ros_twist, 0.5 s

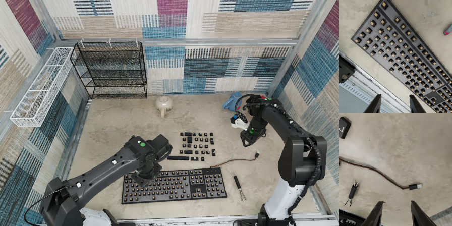R 334 -305 109, -5 0 -100, 61 -79 -3, 39. L 159 144 136, -2 1 -100, 73 -68 -2, 39. Camera -117 55 899, 63 0 -78, -2 -100 -2

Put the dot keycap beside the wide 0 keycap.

right_twist: {linear: {x: 0.001, y: 0.004, z: -0.001}, angular: {x: 0.00, y: 0.01, z: 0.02}}
right_gripper: {position: 0.040}
left_twist: {linear: {x: 0.000, y: 0.000, z: 0.000}, angular: {x: 0.00, y: 0.00, z: 0.00}}
left_gripper: {position: 0.040}
